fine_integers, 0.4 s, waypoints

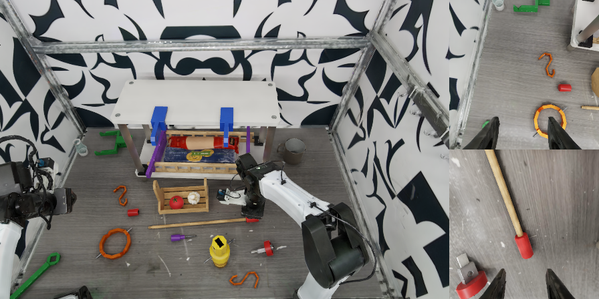R 291 -166 86, 12 5 -99, 97 -21 10, 44. L 261 373 223, 57 9 -82, 14 -99 -1, 52. Camera -110 -83 889, 63 0 -77, -1 -100 -1
29085,-16550,8603,24129,19520,1914,4419,26062,37329,22348,-29415,-2010,-9302,5223

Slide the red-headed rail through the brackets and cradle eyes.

29099,-14550,7203,22387,21578,559,4158,26672,37132,22432,-29512,-1314,-9533,5238
